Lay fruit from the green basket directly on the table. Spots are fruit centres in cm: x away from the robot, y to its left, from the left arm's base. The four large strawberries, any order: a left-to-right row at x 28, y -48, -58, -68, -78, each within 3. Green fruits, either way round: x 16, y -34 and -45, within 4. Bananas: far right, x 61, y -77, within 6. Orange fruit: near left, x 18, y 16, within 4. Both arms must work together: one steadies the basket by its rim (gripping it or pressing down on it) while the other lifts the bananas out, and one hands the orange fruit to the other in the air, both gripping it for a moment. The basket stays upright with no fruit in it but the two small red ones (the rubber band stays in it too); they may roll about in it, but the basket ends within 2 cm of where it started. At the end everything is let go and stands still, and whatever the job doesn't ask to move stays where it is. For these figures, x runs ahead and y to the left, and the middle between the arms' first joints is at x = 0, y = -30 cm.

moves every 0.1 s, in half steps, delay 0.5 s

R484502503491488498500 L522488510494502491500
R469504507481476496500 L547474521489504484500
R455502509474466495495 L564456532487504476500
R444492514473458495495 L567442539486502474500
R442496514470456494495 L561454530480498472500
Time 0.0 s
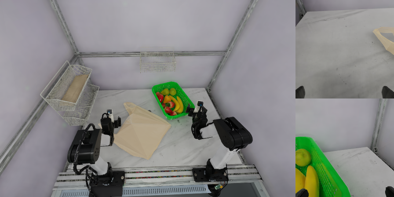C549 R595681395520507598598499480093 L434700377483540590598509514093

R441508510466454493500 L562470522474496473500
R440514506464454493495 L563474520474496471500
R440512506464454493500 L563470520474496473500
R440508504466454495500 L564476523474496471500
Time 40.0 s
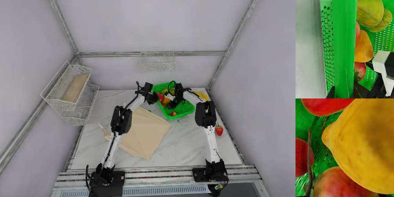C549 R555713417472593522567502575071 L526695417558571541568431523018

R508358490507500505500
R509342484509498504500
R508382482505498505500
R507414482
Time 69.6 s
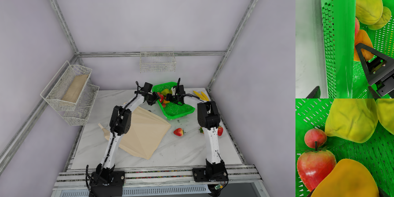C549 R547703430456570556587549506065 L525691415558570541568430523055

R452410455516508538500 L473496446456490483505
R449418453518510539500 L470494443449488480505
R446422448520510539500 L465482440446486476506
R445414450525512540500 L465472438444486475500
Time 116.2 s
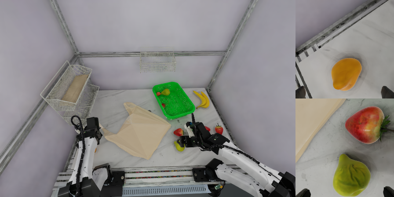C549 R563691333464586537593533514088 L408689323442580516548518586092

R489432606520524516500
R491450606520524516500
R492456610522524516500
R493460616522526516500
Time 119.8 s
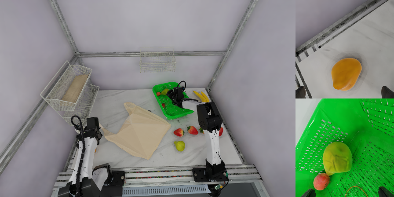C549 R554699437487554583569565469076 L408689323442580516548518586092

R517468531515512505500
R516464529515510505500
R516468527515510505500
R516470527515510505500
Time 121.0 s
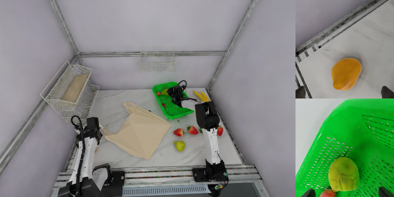C549 R556696443491547588565570469076 L408689323442580516548518586092

R500504498
R500504498
R500504498
R500504498
R500504498
R482518514499502496500
R465534530499504494500
R456548542500506492500
R453558538496506493500
R457552529497504495500
R468540525495502497500
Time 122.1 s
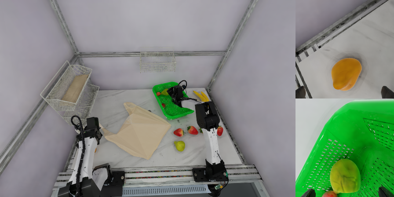C549 R556696444491546589564571470076 L408689323442580516548518586092

R482526520
R487516515
R488512509
R488514502
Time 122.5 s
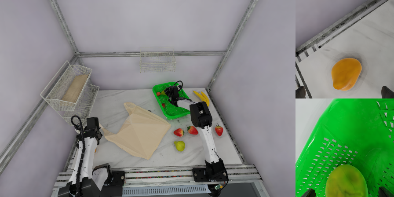C549 R551703451494545589565570470076 L408689323442580516548518586092

R489514498
R491514494
R492514491495500497500
R492514491495500497500
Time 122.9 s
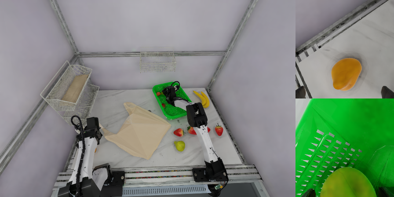C549 R548707456495544589565569469076 L408689323442580516548518586092

R492514491495500497495
R492514491495500497495
R492512491495500497491
R490512492495500497491
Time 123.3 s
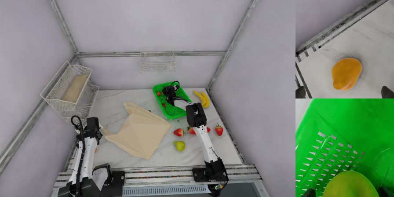C549 R548707457495544590565570469076 L408689323442580516548518586092

R493508495498500498491
R497506496498500500491
R500504500498500500491
R500504500498500500491
R500504500498500500491
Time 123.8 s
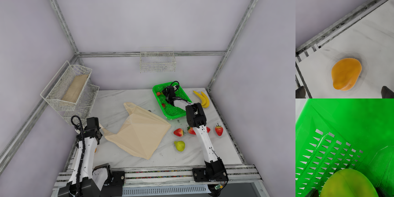C549 R548708456496545589566569468066 L408689323442580516548518586092

R500504500500500500491
R500502500500500500495
R500504500500500500495
R500486488500500500495
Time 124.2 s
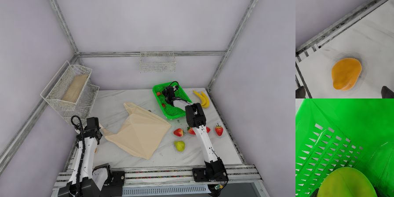C549 R547708456496546589566568468059 L408689323442580516548518586092

R501468477500498500506
R504434458
R506400440
R511356436
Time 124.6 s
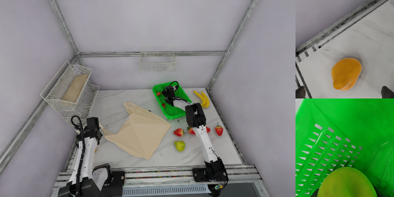C549 R547708456496546589566568468058 L408689323442580516548518586092

R508358460509500502500
R515332466513500505500
R516372478511502504500
R514416481507502503500
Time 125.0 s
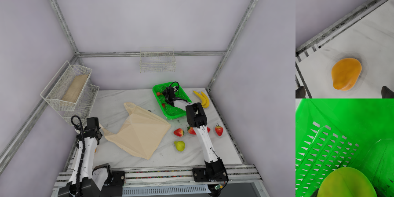C549 R548708451497549587567566465058 L408689323442580516548518586092

R512442489507502503500
R511458492
R511454494507502503500
R509450496509502502500
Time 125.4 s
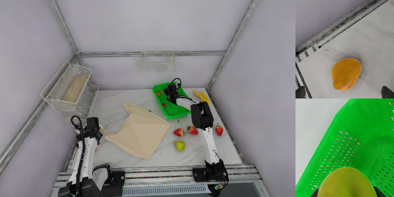C549 R549691445496549587567566466058 L408689323442580516548518586092

R508448498509502502500
R506450501509502502500
R507466503507502503500
R504488501
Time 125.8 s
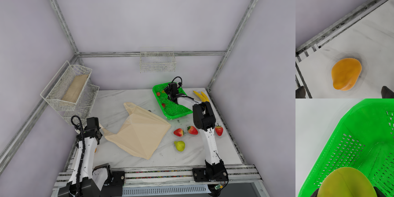C549 R549691444496550587567566466058 L408689323442580516548518586092

R502506502
R500510502
R500510502
R500510502
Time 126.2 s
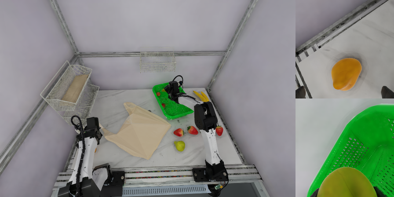C549 R549685444496547588566567468058 L408689323442580516548518586092

R500510502
R500508502
R498508500
R498508500
R498508500
R500508502
R497500474495496497500
R493494444492490493500
R490482420488486492500
R480442414494484493500
R470418414497480495500
R467426411494478493500
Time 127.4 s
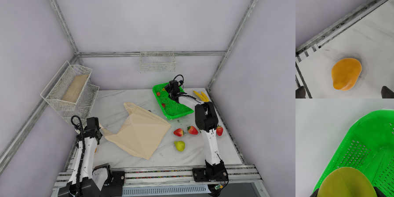C549 R549684443496546588566568468059 L408689323442580516548518586092

R472452406488478490500
R478472402483478489500
R479482400481478488500
R479482398481478488500
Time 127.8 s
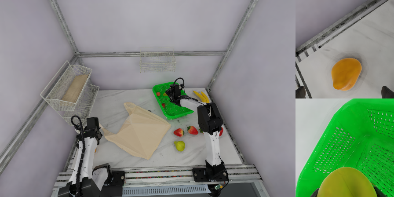C549 R551686433495553585569563464059 L408689323442580516548518586092

R478482396483478487500
R480484394483478487500
R482492393481478488500
R482496395481478488500
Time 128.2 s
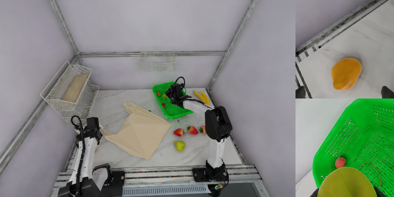C549 R547677418490556582574560468059 L408689323442580516548518586092

R484502395481478488500
R486504393481478488500
R485506391481478488500
R486504393481478488500
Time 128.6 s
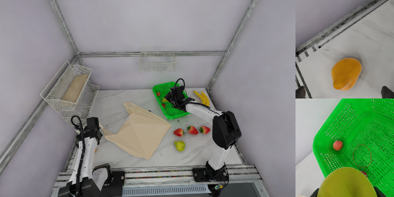C549 R545674404486561578579554471059 L408689323442580516548518586092

R488506392479480488500
R490508392479480486500
R493510389479480486500
R495512389479482486500
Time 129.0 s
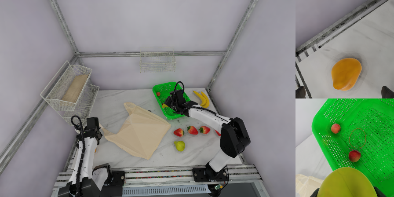C549 R542674390483567572583549474059 L408689323442580516548518586092

R498520390479484486500
R500526392478484484500
R503540397476486484500
R508548402478488484500
